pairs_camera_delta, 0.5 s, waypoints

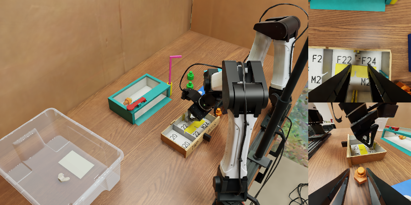R 294 32 1081, -77 59 -26, -60 -52 60, 37. L 164 58 1041, -33 50 80, 64 -50 58, 36. Camera 779, 0 -75 -66

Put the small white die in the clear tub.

R: position x=+0 y=+0 z=+0 grip=+1 | L: position x=-11 y=+15 z=+20 rotation rx=-0.6 ry=+0.0 rz=-0.2 grip=+1
